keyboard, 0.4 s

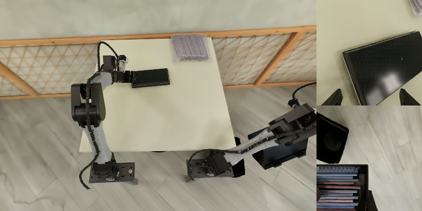R 683 821 315, 11 98 15, 93 -16 32, 2. L -173 793 607, 46 71 53, 89 -36 -28, 78. Camera 859, -2 89 46, 100 2 0

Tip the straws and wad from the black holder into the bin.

R> d1 f57 s11 k9 q14 l3 x2 L> x1
